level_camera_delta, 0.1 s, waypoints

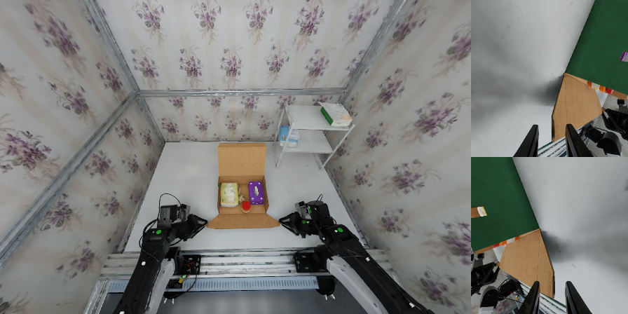R 229 731 211, -64 70 32, 60 71 -36, 27. L -146 732 203, 62 69 37, 57 -72 39, 28. Camera 788, 0 77 64, 100 -1 0

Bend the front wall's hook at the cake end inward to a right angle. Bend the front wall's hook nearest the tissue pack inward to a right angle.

R503500503499503498501 L499498502501499501501
